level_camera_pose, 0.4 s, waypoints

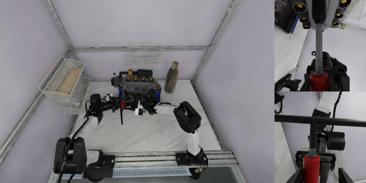R -85 605 393, -93 -11 -36, 2 -97 24, 55. L -98 636 444, 87 16 46, 2 -95 30, 24. Camera 881, 0 77 64, 100 0 0
R479651348407489464502403524055 L476659361587516546502405530024

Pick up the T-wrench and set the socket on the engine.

R488653352407490464500404527055 L476656361588515546502404527000
